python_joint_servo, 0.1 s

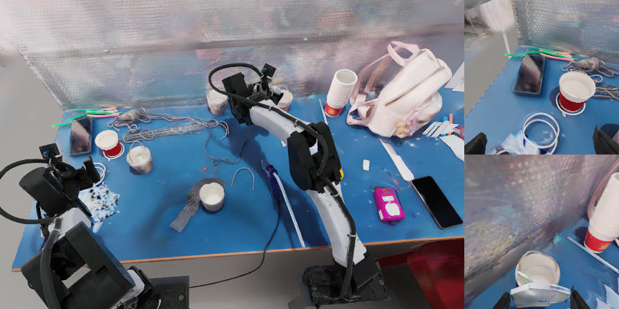R joints 26 142 121 -27 66 41, 585 -141 140, 65 -69 -31, -71 -70 6, 47. L joints 40 78 32 21 23 9, 339 461 153, 90 25 -37, 27 -96 1, 88. Camera -95 36 828, 54 -2 -84, -7 -100 -1
right.servo_j([0.462, 2.487, 2.116, -0.469, 1.156, 0.720])
right.gripper.move(0.047)
left.servo_j([0.698, 1.354, 0.563, 0.373, 0.407, 0.161])
left.gripper.move(0.088)

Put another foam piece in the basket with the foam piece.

right.servo_j([0.390, 2.550, 2.269, -0.579, 1.037, 0.748])
right.gripper.move(0.044)
left.gripper.move(0.087)
